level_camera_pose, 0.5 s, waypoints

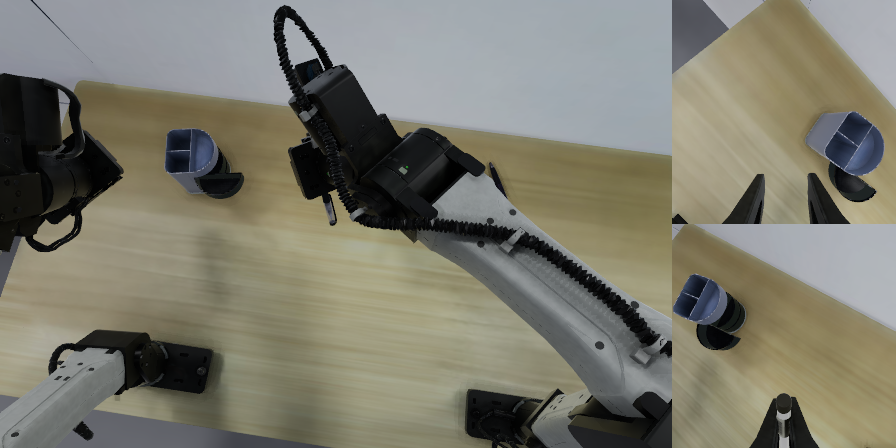R -32 500 232, -38 79 47, 88 16 45, 7. L -332 500 205, -23 87 44, 78 -11 62, 31. Camera 701, 0 97 25, 100 0 0
R492625308462579547588516545007 L417625301477587544578489562031

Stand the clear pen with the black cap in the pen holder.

R459597310426529561564502577000 L402619292477565572595501530031
